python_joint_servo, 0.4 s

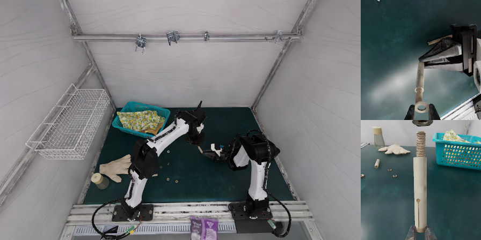R joints 9 123 30 76 -71 -20, 305 -89 58, 16 98 -10, 99 -15 7, 10. L joints -44 120 115 -72 13 -22, 305 -44 162, 1 -33 -94, -39 -87 30, 14. Camera -126 68 882, 65 -2 -76, -2 -100 1
right.servo_j([0.154, 2.145, 0.522, 1.331, -1.242, -0.345])
right.gripper.move(0.010)
left.servo_j([-0.772, 2.086, 2.009, -1.248, 0.227, -0.387])
left.gripper.move(0.014)

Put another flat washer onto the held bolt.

right.servo_j([0.154, 2.145, 0.522, 1.327, -1.242, -0.345])
right.gripper.move(0.000)
left.servo_j([-0.773, 2.075, 1.969, -1.228, 0.224, -0.392])
left.gripper.move(0.000)
